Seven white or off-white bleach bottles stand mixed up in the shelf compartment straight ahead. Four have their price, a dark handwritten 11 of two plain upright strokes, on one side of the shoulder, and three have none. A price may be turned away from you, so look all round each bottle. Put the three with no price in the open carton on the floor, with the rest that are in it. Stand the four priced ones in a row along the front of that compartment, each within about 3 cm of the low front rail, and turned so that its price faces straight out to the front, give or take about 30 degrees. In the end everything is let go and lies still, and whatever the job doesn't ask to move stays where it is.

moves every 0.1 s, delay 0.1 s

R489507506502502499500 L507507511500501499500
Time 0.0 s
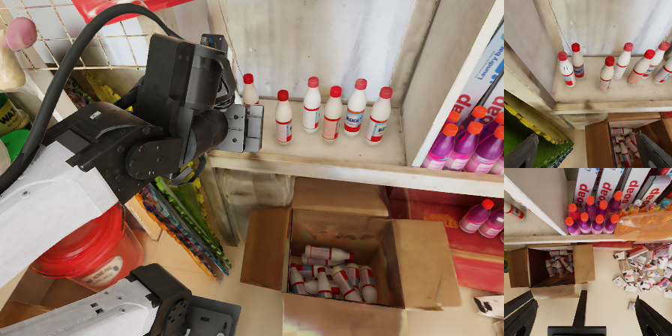C550 R590563319510588547597502476092 L482582347519554582597502476092

R477513512504504499500 L514515522499501497500
R476513510505506499500 L515519523498502498500
R477511509506510499491 L516524523496502498500
R477512511507512498491 L518522526497503497500
R475515513508513498495 L520521529498503495500
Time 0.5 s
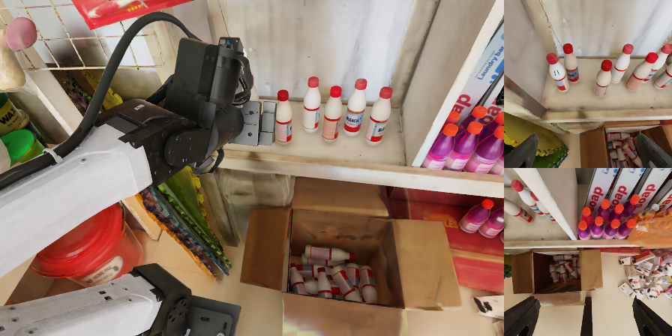C550 R580569325511585551597502477085 L488588356521554581597499476092

R479518514508515497492 L519525529496503496500
R483518516509517496492 L519526529496503495500
R485518517510517496500 L520524530496503495500
R487519519511518495492 L520517533497503494500
R488520521512519494492 L521511536497503493500
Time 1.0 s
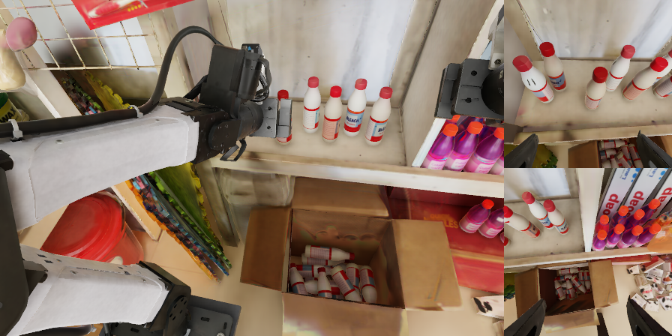C550 R567578334519579558595501468073 L495600368525557578596494473092

R490522521511519494500 L521499539500503491500
R491524523510519493492 L522490542500503490500
R492522524511518493492 L521487544500503491500
R493519523511517493500 L520484543500503491500
R498515527509515493500 L517484537501502492500
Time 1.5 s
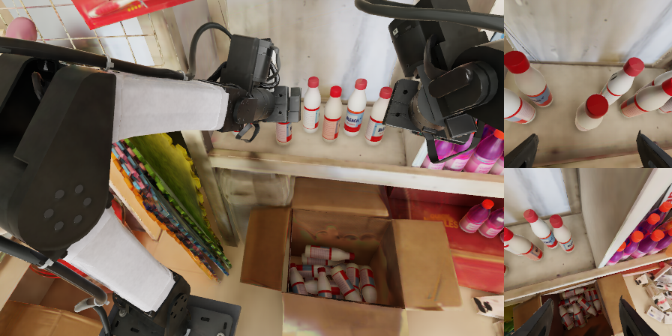C550 R559588345533569564589500454060 L502604383531559574595486471092

R502511533508513494500 L515485531500502493500
R504506532506510495500 L512487525500501494500
R505496536506507497500 L508489518501501495500
R507488542507505498500 L505490511501500496500
R509488545506504499500 L503491508501500497500
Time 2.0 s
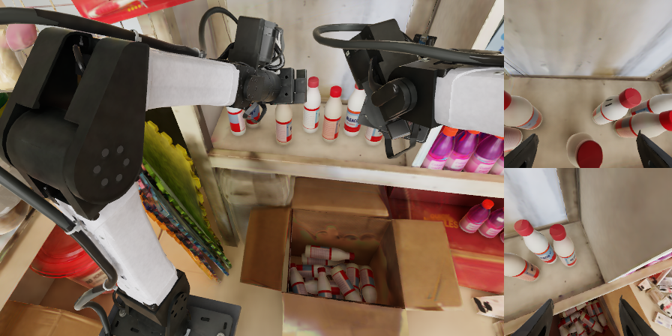C550 R557596356543565563584497446060 L507603392536558573593482469092

R512492544503503498500 L503490508502500497500
R510493545502501498500 L502491508
R508493545 L502491508
R506494544 L502492507
R505494539 L501494504
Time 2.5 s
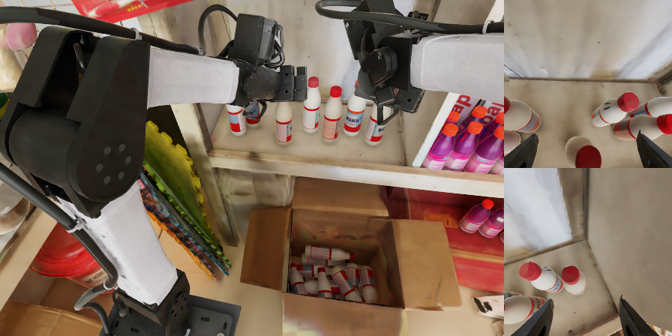C550 R560596375546562563582498442060 L507601393537557573593480469092

R505495534 L500498502
R504494529
R503495523
R503495519
R503496516
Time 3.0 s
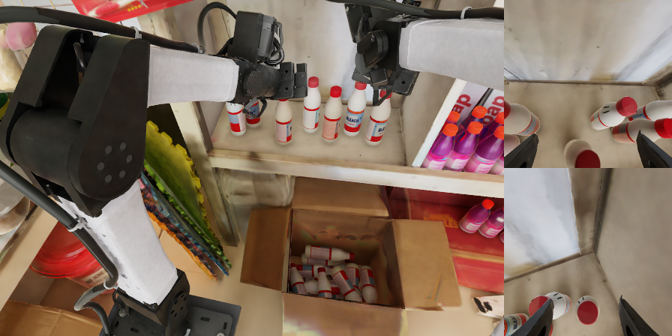C550 R562596386546562564582498443060 L507600394537557574593479469092

R503496515
R503497514
R503497514
R503497514
R503496512
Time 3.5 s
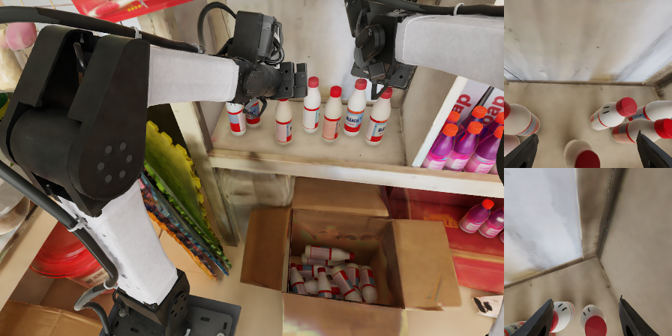C550 R562596390546562564582498443060 L507600394537556574593479469092

R503496509
R503496506
R503496505
R502496505
R502497504
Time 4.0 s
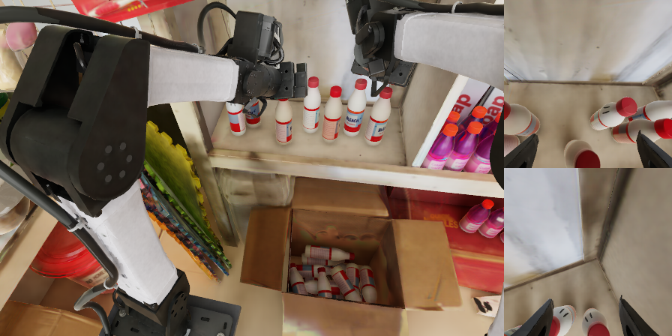C550 R563596392546561564582499443060 L507600394537556574593479469092

R501499503
hold
hold
hold
hold
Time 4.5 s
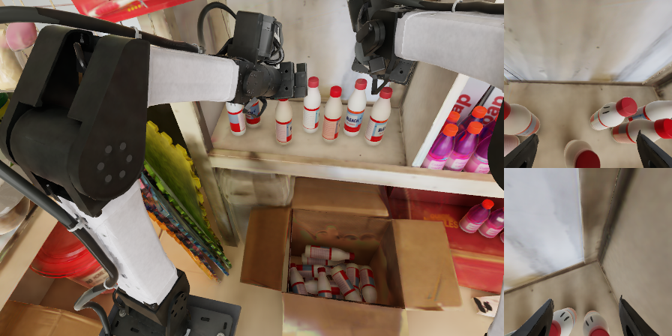C550 R563595393546561565582499443060 L507600394537556574593479469092

hold
R493493490505496501500
R486486480510492503500
R481484464508488502500
R479475457508487502500
R478476461507487501500
R480487459503487501500
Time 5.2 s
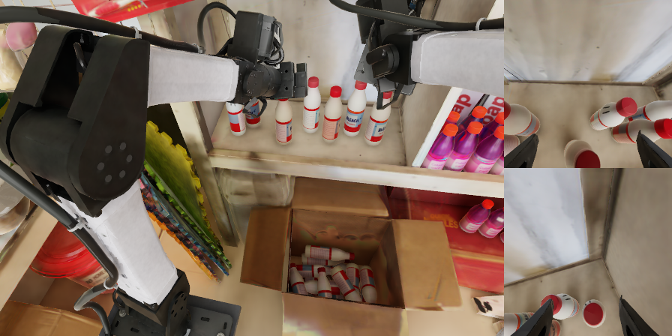C550 R560592385538555575587507451060 L507600394537556574593479469092

R483497456500486500500
R484500454499486499500
R487499458500486499500 L500499495505502500495
R491500461500487499500 L500498491510503499495
R494503462498488499500 L497505482511505500493
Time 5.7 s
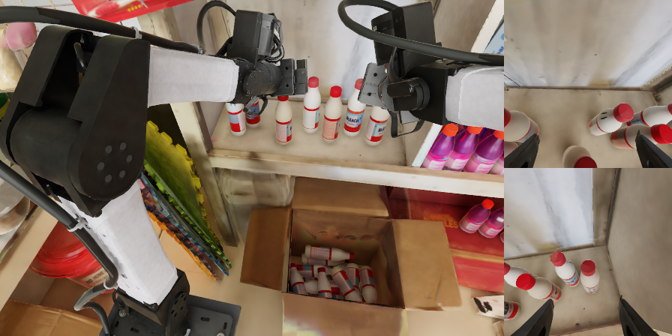C550 R556591370527555579593506463060 L508598395538553576592479468090

R495504462498488499500 L496506476511506501495
R501503464497489499500 L495503475512507502492
R508504465497490498500 L494504475513508503494
R512504467497491498500 L493508474512508504491
R514506466496491498500 L491511474512507504494
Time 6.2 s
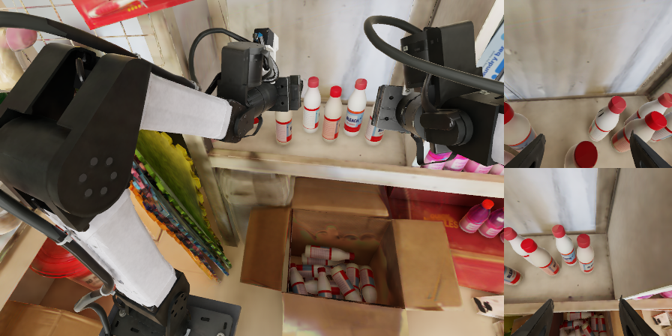C550 R557592356518557580597504476060 L506599390545534583589483459077

R516505467496491499500 L489521474507507506492
R518504469496491499500 L487533474502507508494
R518504470496491499500 L486540474499508509492
R516505470496491499500 L487543474499508509494
R516505469496490500500 L491539477499508508491
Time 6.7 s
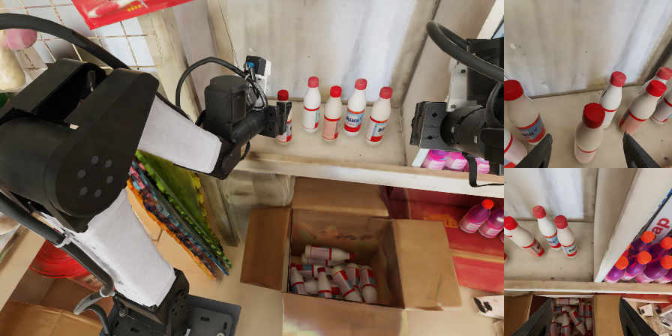C550 R568593344515562577598500481060 L501606383549527583587492452064

R515504471497490500500 L494533480500507507494
R511504474498490500500 L496522483501506505500
R506504479498490501500 L497519485501505504500
R503505482498491501500 L497518486500504504500
R498505488499492501500 L497517488498503504500
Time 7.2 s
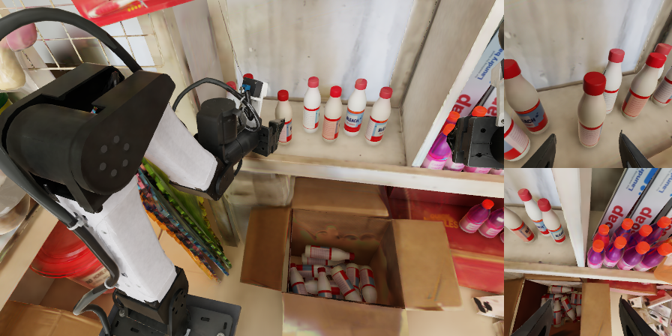C550 R577592335511565575599499486060 L499612380552525582585497447057

R497503490500493501500 L498514489497502503500
R498503489500494501500 L498511490498502502500
R499503489500495501500 L499511490498502502500
R499502489501496501500 L498512490497502502500
R499502490501496501500 L498513490497501503500
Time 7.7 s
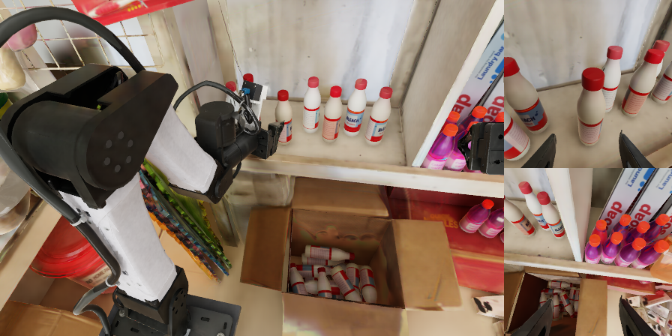C550 R579592331507566575600500491060 L499613379553525581584499445057

R500503489500496501500 L499509493498501502500
R498504490500496501500 L500505496
R496503493500496501500 L500503498
R494503495501496501500 L500502499
R494503496
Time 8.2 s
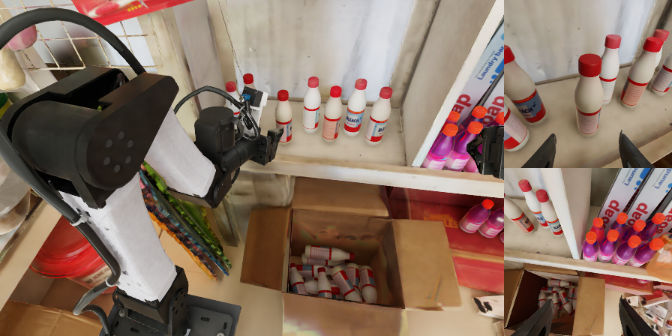C550 R581592329506566575600500492060 L498616377553527580583499445057

R494503496
R495503496
R496504496
R497504498
R499502499
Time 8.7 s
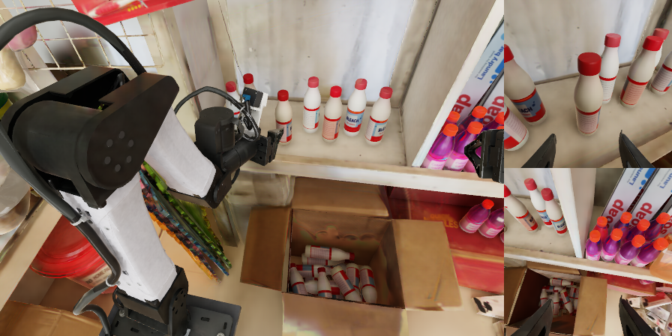C550 R580592328504565576600501495060 L498616377553528580583499445057

hold
hold
hold
L509503512
L517506524
L515501524
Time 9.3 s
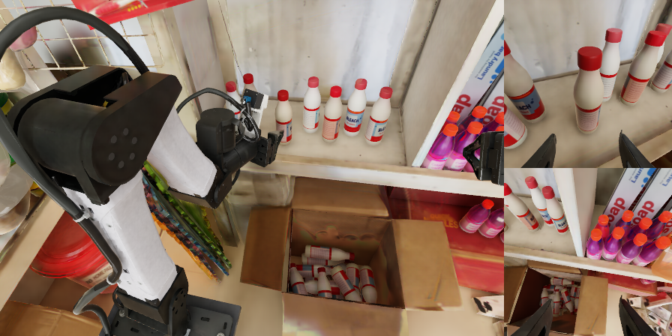C550 R580593328503566575600501495060 L499619377553530579583499445057

L517494526503499499500
L518494528504499499500
L519496530503499499500
L517497527502498499500
L514494521503498499500
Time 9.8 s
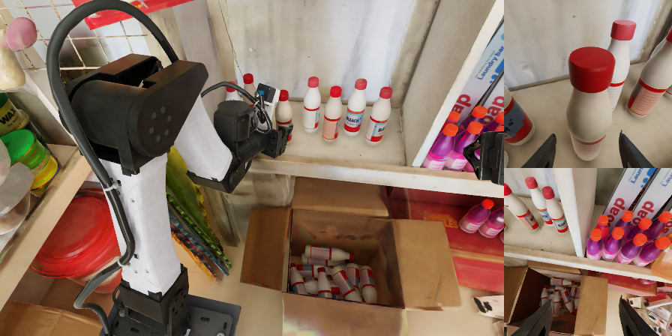C550 R580593328503565575600501495060 L505622386554531578582499443057

L511493517503498498500
L508493512502498498500
L506491510503498498500
L505489509503498498500
L505490508503498498500
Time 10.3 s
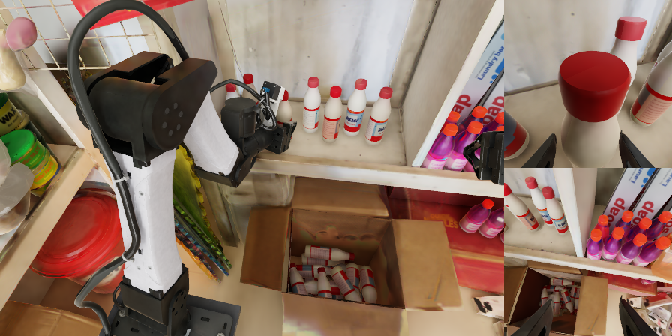C550 R580593328503565576600501495060 L507624389554531578582499443057

L505489508503498498493
L505489508503498498493
L504491506502498498486
L502495504501499499486
L501497502500499499486
L500498501500500500486
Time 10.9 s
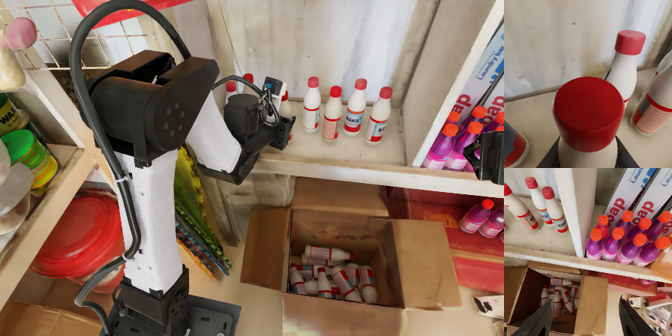C550 R580593328503565576600501495060 L508621391553528580583500444040

L500498501500500500493
L501498501500500500493
L501486500500500500493
L500474500
L500460498
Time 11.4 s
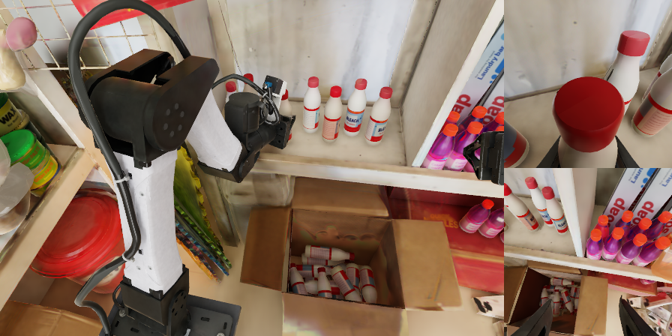C550 R580593328503565576600501495060 L508621392553531579583499445040

L501446499504501498490
L503441493505504499490
L503446484503507500490
L504459470500512502490
L507468461498516504490
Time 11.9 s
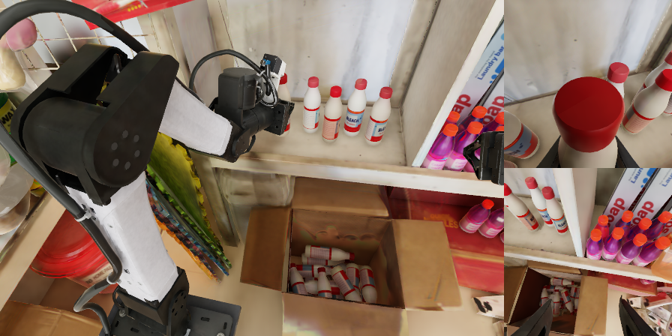C550 R580593328503565576600501495060 L507609388553537576583497444040

L508475464499516504490
L509480461499518504490
L509485456498519506490
L509486459499518505490
L510483458500519505490
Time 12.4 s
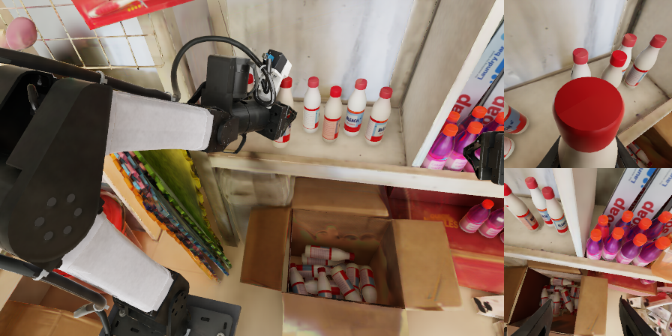C550 R580593328503565576600501495060 L507604373561549562573496432040

L509486455499520506490
L509485461500518505490
L511486464501517505490
L513493463500515507490
L512497467500513507490
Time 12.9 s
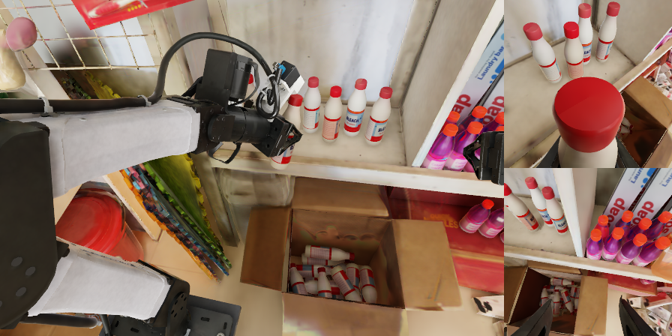C550 R580593328503565576600501495060 L509605357564562545560495420040

L511505472500509508490
L509512476500506509490
L509519475498504511490
L507528477496502512490
L506537479494500513490
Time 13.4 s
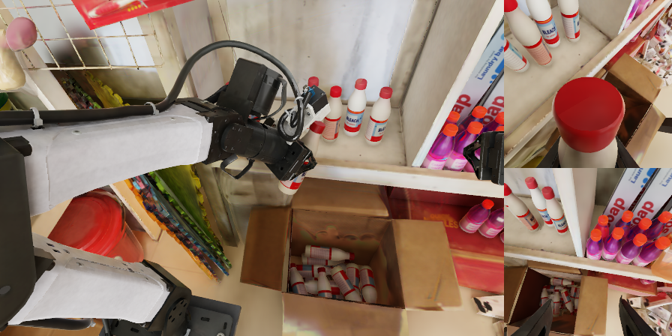C550 R580593328503565576600501495060 L515610344561572534550498413040

L505544481493499514490
L504547483492499515490
L504549486492499515490
L505548489492499514490
L503529495496498509490
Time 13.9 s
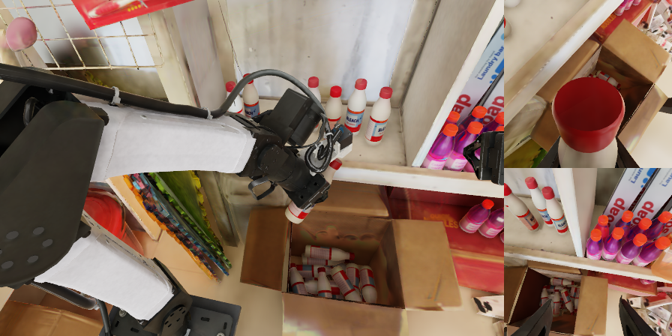C550 R580593328503565576600501495060 L519627336546586523548499412040

L507524498497498507490
L512524499497499507490
L514535496495500510490
L508527496496500508490
L508526497496499508490
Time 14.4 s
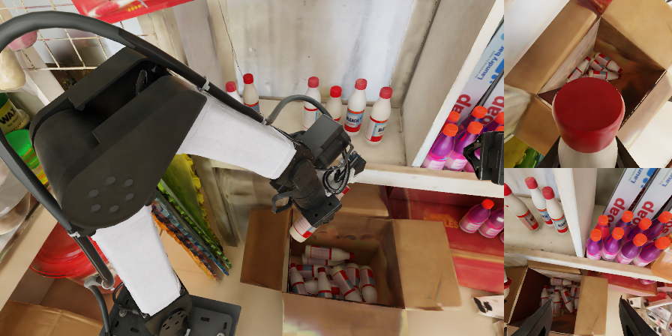C550 R580593328503565576600501495060 L523641333533593516547499412040

L511528498496499508490
L512537495494500511490
L505529494495500509490
L505528494496500509490
L508530495496500509490
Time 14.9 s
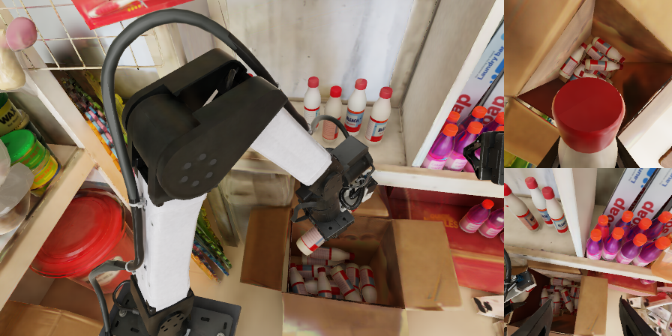C550 R580593328503565576600501495060 L527653332522597510547499412040

L510539493494501511490
L503530493495500509490
L500530494496503509490
L501532495497506509490
L501538495496508509490
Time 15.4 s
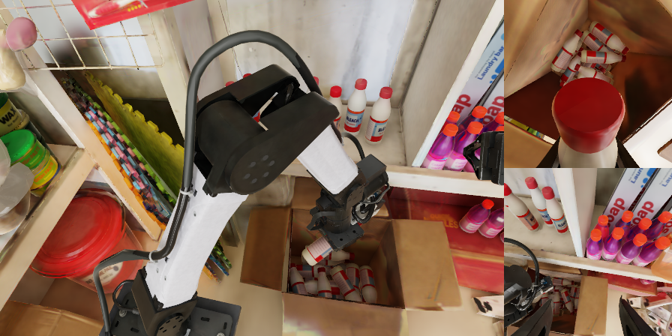C550 R580593328503565576600501495060 L531666330509599504545499411040

L495542491495512510490
L492542492495515510490
L492537493496516509490
L492537492496518508490
L492539492495519508490
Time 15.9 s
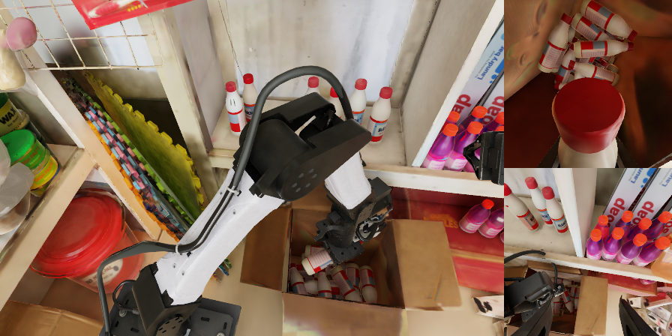C550 R580593328503565576600501495060 L531683328498600498533499406040

L491536492495518508490
L490538491494518508490
L490539491493519508490
L491537492493518507490
L489538491492519507490
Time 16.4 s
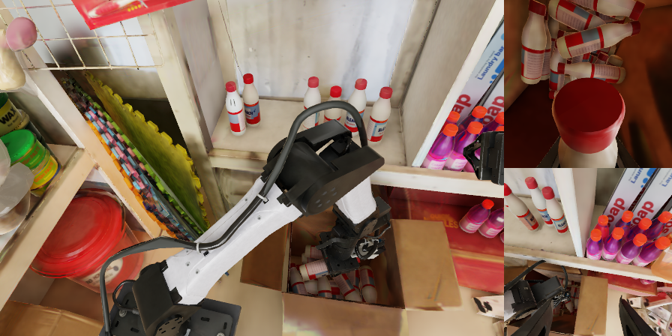C550 R580593328503565576600501495060 L530699326489599494515495401040

L490540491492519507490
L491536491492518506490
L489538490492517506490
L490539490492516506490
L492530492494513504490
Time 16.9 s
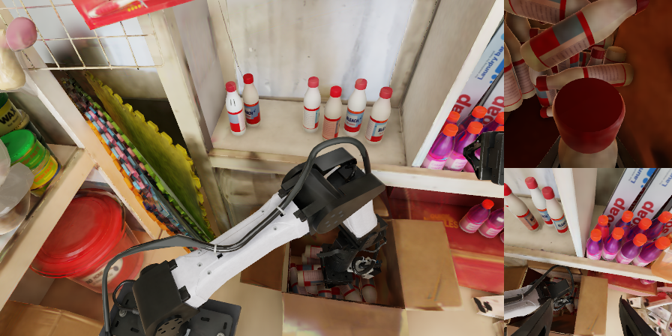C550 R580593328503565576600501495060 L529715325479597488496487401040

L491527492495509503490
L492526494496507502490
L493525496497505502490
L489521494497504503490
L489516493497503503490
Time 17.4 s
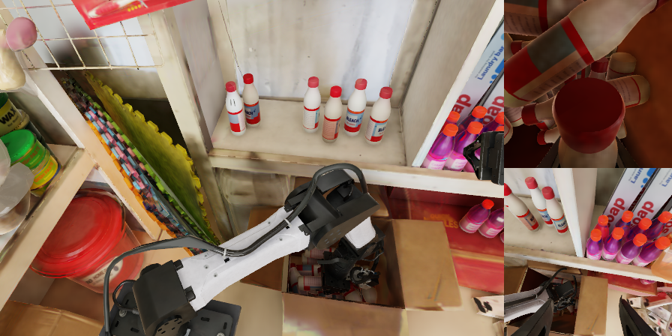C550 R580593328503565576600501495060 L529726324477597488489485402040

L491513495497503502490
L492509495497502502514
L491506494497502502513
L490505494497502502509
L489504494497502503500
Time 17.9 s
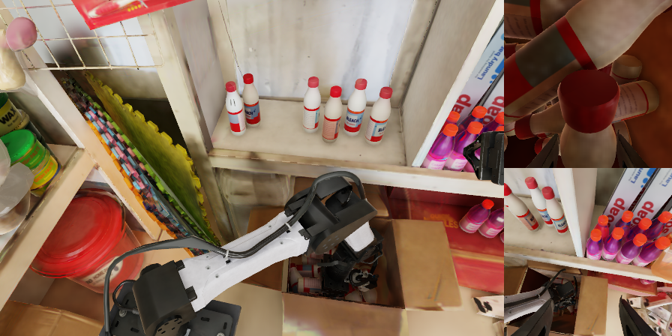C550 R580593328503565576600501495060 L529729324477597487488484402052

L489504494497502503500
L489504494497502502500
L491489495498501502500
L492472496
L498451501503493498500
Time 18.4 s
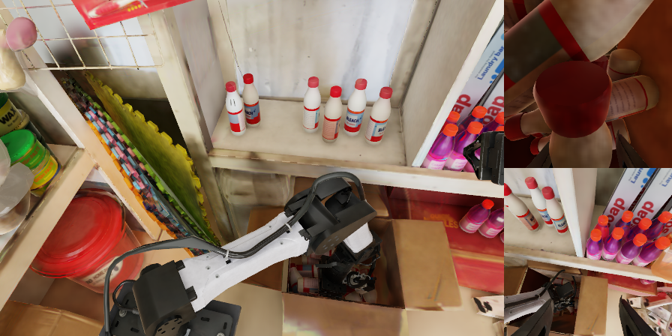C550 R580593328503565576600501495060 L525729322473595486487482402052

L513434510508487492500
L524423518512480488500
L524422519513476487500
L516429515511475489500
L509436511509475491500
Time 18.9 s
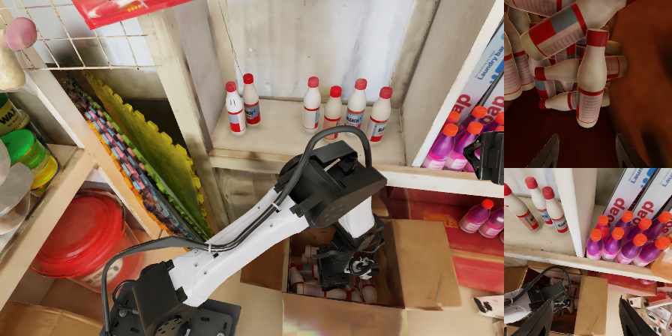C550 R580593328503565576600501495060 L527706323483598491500491400052

L505457509506481494500
L504475508503487496500
L502487507502492497500
L500490505501494498500
L502490505501495498500
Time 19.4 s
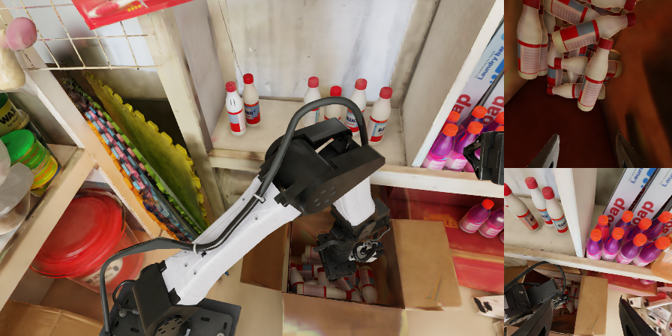C550 R580593328503565576600501495060 L528696324489599494515496401052

L503489506502495497500
L504490505502496498500
L504492505501498498500
L503496502
hold
